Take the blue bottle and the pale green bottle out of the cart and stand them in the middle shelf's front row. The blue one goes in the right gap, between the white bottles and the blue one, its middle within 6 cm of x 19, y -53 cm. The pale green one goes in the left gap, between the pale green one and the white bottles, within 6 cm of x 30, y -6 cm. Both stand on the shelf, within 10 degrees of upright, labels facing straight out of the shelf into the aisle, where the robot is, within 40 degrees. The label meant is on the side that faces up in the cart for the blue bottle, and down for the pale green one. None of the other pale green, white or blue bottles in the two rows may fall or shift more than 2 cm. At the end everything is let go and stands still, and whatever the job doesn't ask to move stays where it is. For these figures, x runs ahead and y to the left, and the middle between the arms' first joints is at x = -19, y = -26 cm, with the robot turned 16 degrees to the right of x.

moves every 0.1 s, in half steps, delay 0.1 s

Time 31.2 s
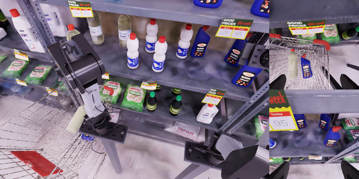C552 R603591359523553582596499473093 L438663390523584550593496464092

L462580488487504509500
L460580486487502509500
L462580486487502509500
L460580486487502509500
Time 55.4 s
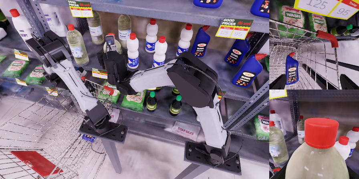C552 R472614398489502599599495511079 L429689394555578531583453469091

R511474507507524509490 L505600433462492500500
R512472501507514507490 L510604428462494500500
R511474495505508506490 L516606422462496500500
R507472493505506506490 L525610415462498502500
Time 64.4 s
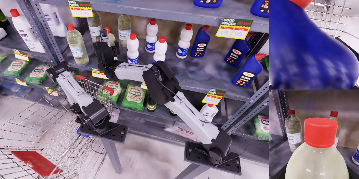C552 R463626431500500600600496500079 L418752369500600499594500465087

R500516500 L506500495
R500514500 L502502498
R500516500
R500514500
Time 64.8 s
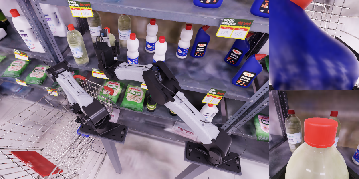C552 R463626432500500600600497500079 L419752369500600499594499465087

R500514500
R500514500
R500514500
R500514500
R500514500
R500512500
R500512498
R500512498498500496515 L500494502500502498490
R500510498498502496515 L500486504
R500508498498502496512 L497458512504512496490
R498480496 L489430527507520493490
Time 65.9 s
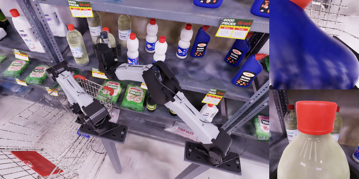C552 R463631432500504600600495500092 L420752368502600498594497465087

R497466494506502501500 L486426534510520495490
R496464480506500501500 L484422538511522495490
R496462464506500499500 L493420529511526493490
R495450454506502499500 L502416522509528489490
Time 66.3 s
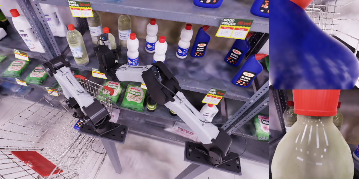C552 R463634431499505600600495501092 L418740373505600500590495456087

R501422437508506501500 L500412522511530491490
R501398421513506507500 L499412526513530491490
R501382413515508508500 L497410528515530492490
R508376413511508511500 L497410530517528492490
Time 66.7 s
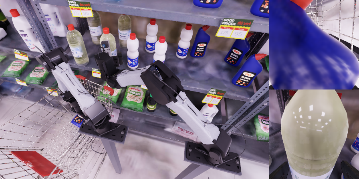C552 R464639423498508600600491502092 L419726374512599500582490444087

R518378411509506511500 L503410528519528492490
R525380413507504513500 L509412525519528492490
R540384423504506518500 L515412525519526494490
R551390432502506520500 L519410524519526494490
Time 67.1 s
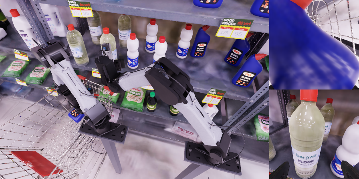C552 R469634411500511599599489502092 L419712377516599504574491433087

R560396439500506520500 L521412526519524494490
R565398447500506522500 L529414527522524496490
R567402452500508522500 L537416528522522498490
R568404460500508522500 L543416527522520496490
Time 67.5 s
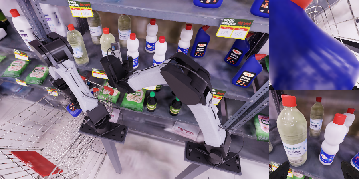C552 R480629402502518598600492500092 L421698379518598509567495426087

R573406466502508522500 L555420528522518496490
R573408468502506522500 L559424528524516495490
R576412474500506522500 L565428525522514496490
R574414476500504522500 L573434524521512494490
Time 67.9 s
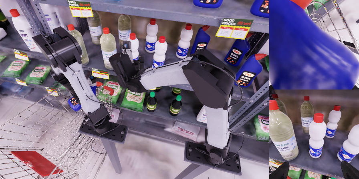C552 R493625396505524597600495496092 L427686381519597516561501420087

R572414474502502522500 L577438524521510494490
R570418474502500520500 L581440521521508492490
R569422472502498518500 L585446519521504492490
R569426472502496518500 L588452516521502490490
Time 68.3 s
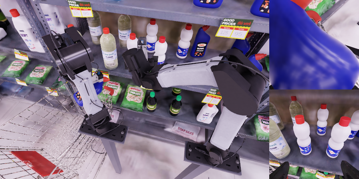C552 R507620392507530595600500493092 L438676382519595523555509417087

R567428472502494518500 L590456514519500488490
R567430472502494516500 L592460516519498488490
R565432473502492514500 L592464516519498488490
R563434473502492514500 L592466514519496486490
